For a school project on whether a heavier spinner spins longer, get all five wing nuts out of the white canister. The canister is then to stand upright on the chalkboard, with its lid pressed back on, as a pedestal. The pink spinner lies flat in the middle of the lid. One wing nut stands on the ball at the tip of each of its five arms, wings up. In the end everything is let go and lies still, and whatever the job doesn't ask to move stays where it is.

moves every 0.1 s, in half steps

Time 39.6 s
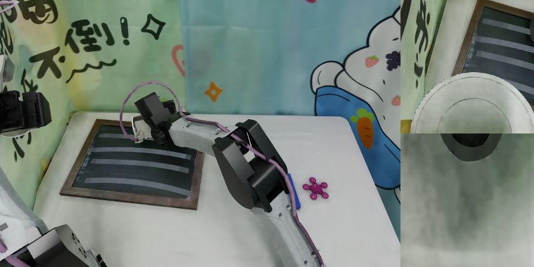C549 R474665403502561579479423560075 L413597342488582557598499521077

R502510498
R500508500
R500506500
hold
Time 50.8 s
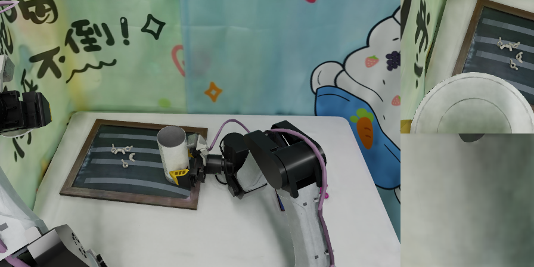C549 R477666363401509513513502599075 L413597342488582557598499521077

R496502474501482504490
R496502474501480504490
R496502474501480504490
R496502472501480504490
R496502472501480504490
R496502474501482504490
R496502474501482504490
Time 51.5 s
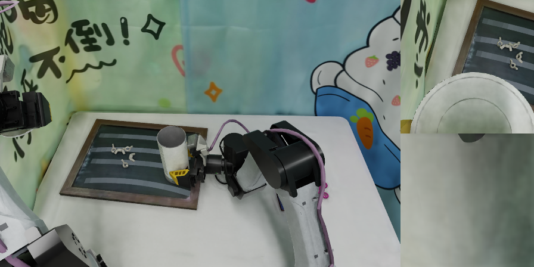C549 R477666363401508512512501599075 L413597342488582557598499521077

R498502476498484502490
R498502478498486502490
R499502480496488501490
R500502486498492500490
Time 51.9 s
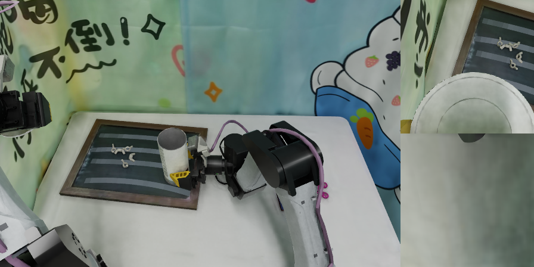C549 R477667361400507507507501600075 L413597342488582557598499521077

R501500492
hold
hold
hold
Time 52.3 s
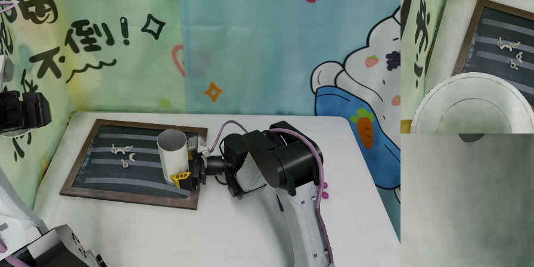C549 R477667361400507505505501600075 L413597342488582557598499521077

hold
R500504502 L527514502500510500490
R500508502 L554528505498518502490
R500510500 L554530505498516500490
R500508502500502500521 L562532498498516498490
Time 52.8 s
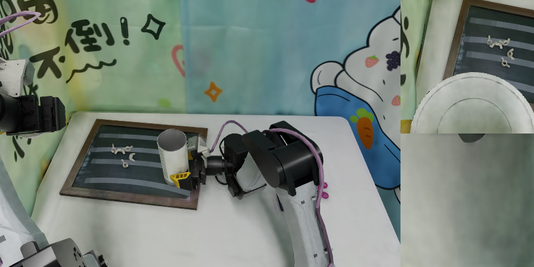C549 R477667361400507505505501600076 L419601345492581558599501512077

R500508502500502500521 L564534496500514498490
R500508502500502498519 L572540494498516498490
R500512502 L578542495496518499490
R500514502 L575542498498516498490
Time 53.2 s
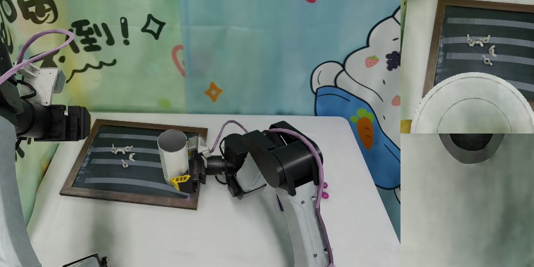C549 R477666360400506504504500600094 L431606346499581559600502499077

R500512502 L569542499496514499490
R511510502 L566544497495514497490
R518508501 L567542499498514498490
R522504500 L564542498498512498490
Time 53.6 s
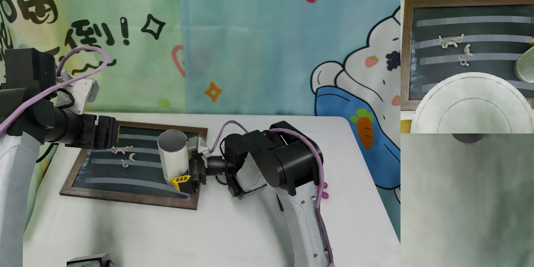C549 R478667361400507505505501600094 L443613347507581558599502486077

R538496496 L566542497496514499490
R550486494 L567540499498514500490
R551476492 L562540498498512500490
R559464490 L564542498498512500490
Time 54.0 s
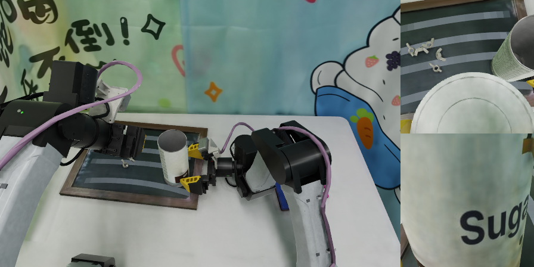C549 R485668361401509507507505600094 L456620349514582556597501474077

R565458487507496503500 L563542500498512500490
R566462485506494501500 L561540500498512500490
R566470483501498496500 L561544502496514501490
R566476479498502490500 L563546504496516501490
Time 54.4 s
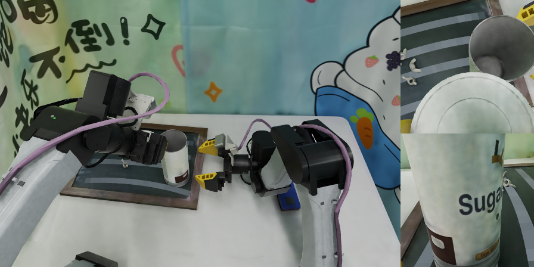C549 R497664361401509509509504600094 L468626350520581555593502464077

R561482476496504487500 L561546504496516501490
R569492475493508481500 L538532500496508501490
R576502471486512476500 L514516498
R572510466484512476500 L499508494
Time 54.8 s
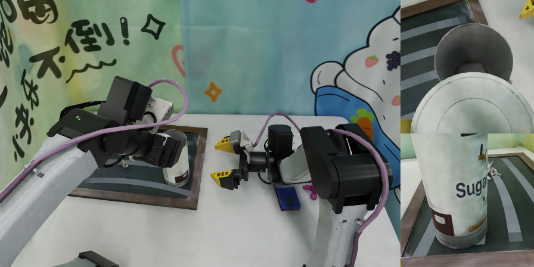C549 R506661361402517515515503599094 L475629351524581554591501458077

R575516464482514475500 L494508491
R579520461479514471500 L494510487494498503490
R571516464479514473500 L493512485494498503490
R576508467483514472500 L495512485494500503490
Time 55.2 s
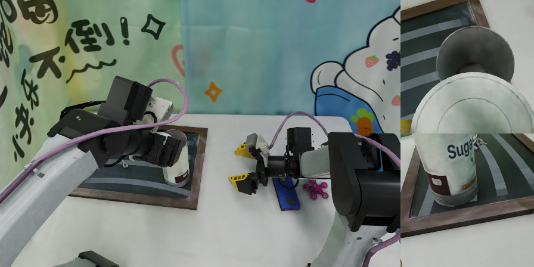C549 R519663358407530522526509596094 L475629352523581555591501459077

R578504467483514472500 L496510487494500503490
R570502468486512474500 L496504488
R574500470486514474500 L497502492
R576498467485514472500 L497500496
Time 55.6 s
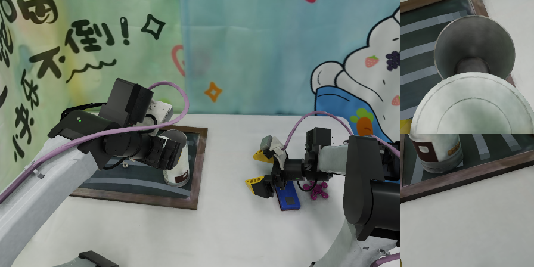C549 R533665355415545529537511592094 L474630350522582553591501459077

R570496468486512476500
R574494470486514474500
R576496467485514472500
R568496469486512474500
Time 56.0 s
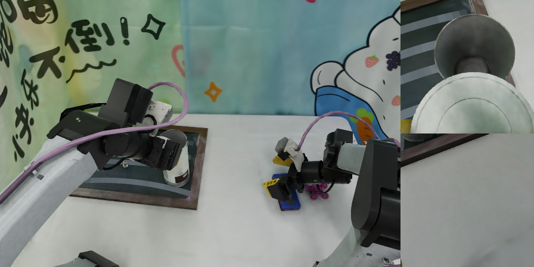C549 R546666353425557533548511587094 L474630350522582552591501459077

R574494470486514474500
R576496469486514474500
R570494472486514476500
R572494472486514474500
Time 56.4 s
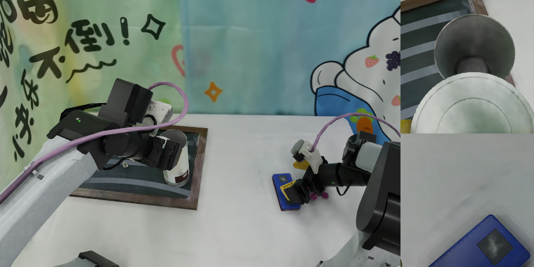C549 R558667351437568536557510581094 L474630350522582552591501459077

R574494472485514472500
R570492472486512476500
R574494472486514474500
R570496472486514476500
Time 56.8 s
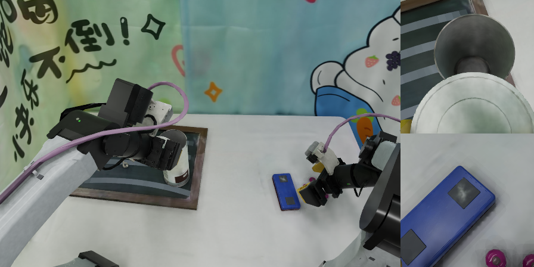C549 R571668348449578537565507575094 L474630350522582552591501459077

R566496471486514476500
R545494477489508484500
R538494482492506485500
R532494483494506487500
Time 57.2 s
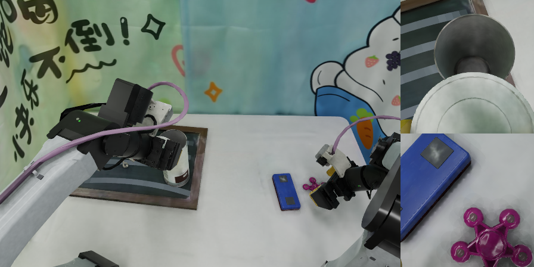C549 R579670346459584535570505571094 L474630350522582552591501459077

R532496485494506487500
R528496485494506489500
R523494490496504490500
R521492493497504492500
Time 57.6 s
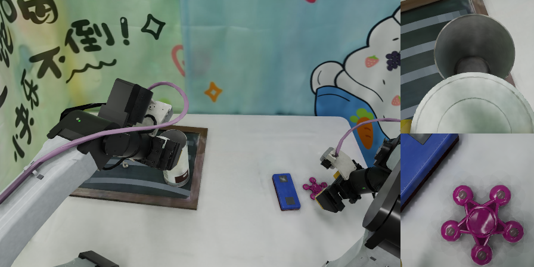C549 R583671345464587534573503569094 L474630350522582552591501459077

R521492495497504492500
R521494495497504492500
R519496495497504492500
R513496494497504494500
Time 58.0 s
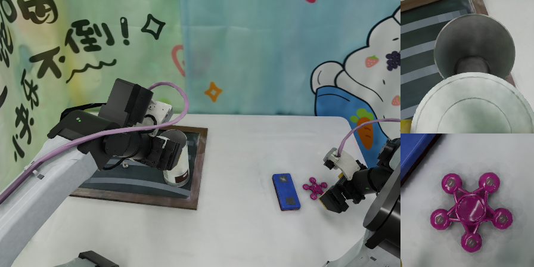C549 R586671344469589533574501567094 L474631350522582552591501459077

R509494494
R503492495
R501492496
R499492496
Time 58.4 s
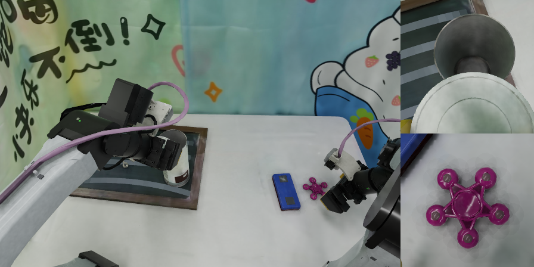C549 R587671344470589533574500567094 L474631350522582552591501459077

R500492498
R500492498
R500492498
R499494496
R497496496
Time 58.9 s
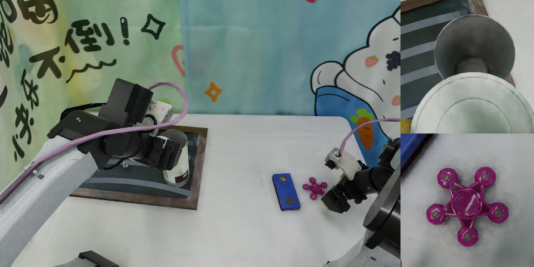C549 R587671344470589533575501566094 L474631350522582552591501459077

R500496498
R500496500
R500496500
R500496502
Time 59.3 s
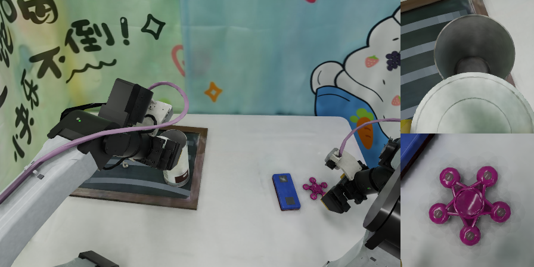C549 R587671343470589533575501566094 L474631350522582552591501459077

hold
hold
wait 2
L509508517
L517514532
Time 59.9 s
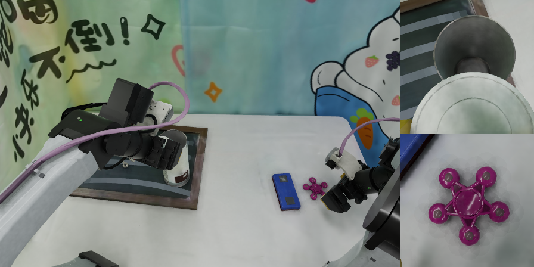C549 R587670344470589533575501566094 L475631351522582552591501459077

L521518541
L515508530
L512500526
L512498524
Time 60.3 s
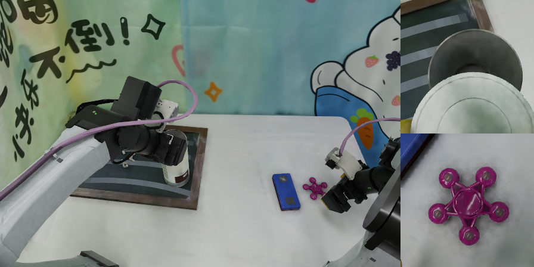C549 R587670344470589533575501566094 L477634355522583551591502459077

L512502524
L512504522
L509500521
L509500519
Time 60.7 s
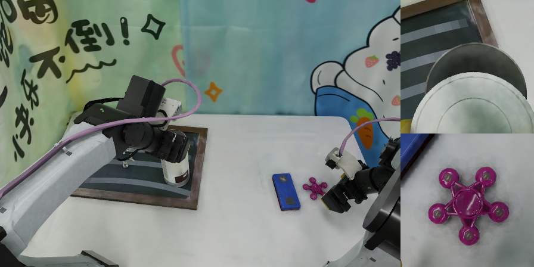C549 R587670344470589533575501566094 L478636358522583551591502459077

L509500519
L509500519
L506496513
L506494509
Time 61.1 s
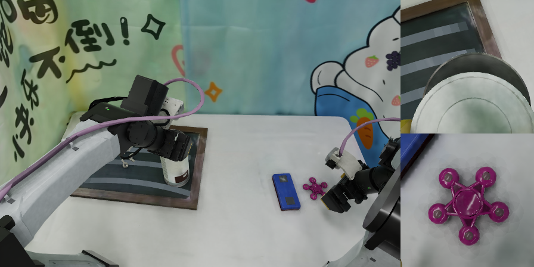C549 R587670344470589533575501566094 L479638360522583551591502459077

L503492506
L503490506
L503492504
L503492504
L503492504
L503492504
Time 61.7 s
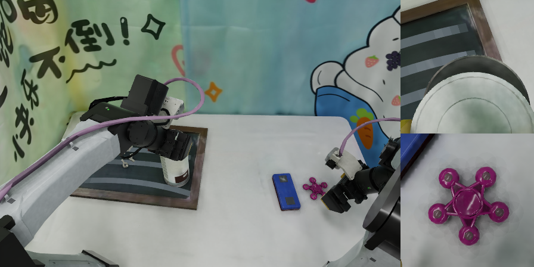C549 R587670344470589533575501566094 L479637361522583552591501459077

L503494504
L502496502
hold
hold
hold
hold
L502500500
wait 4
L503502506
L506502509
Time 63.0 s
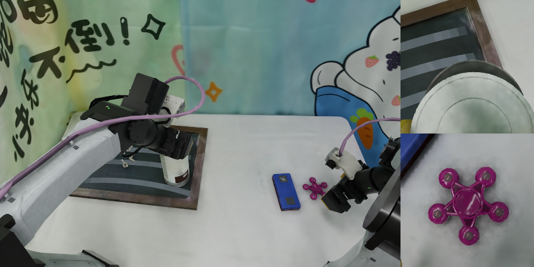C549 R587670344470589533575501566094 L480636361522582552591501459077

L506506511
L506508511
L501508508
L501508504
